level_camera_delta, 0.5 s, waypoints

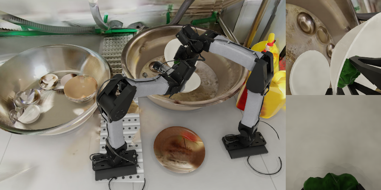R 193 707 847, -18 83 52, 87 38 -31, 53. L 156 710 785, 6 38 92, 45 -84 31, 7. Camera 944, 0 75 66, 100 0 0

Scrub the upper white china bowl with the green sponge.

R464476539507498505497 L512498499500505496493
